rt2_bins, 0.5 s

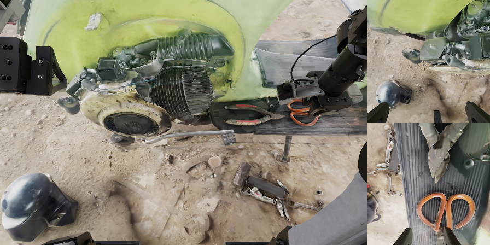R 348 -339 337, 2 -5 -100, 100 1 2, 38. L 272 255 516, 49 1 -87, 1 -100 -1, 92. Camera 47 2 755, 52 0 -86, 1 -100 1

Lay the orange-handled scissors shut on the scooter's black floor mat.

0 117 134 137 127 127 127 149 128 128 128 128 128 128 0
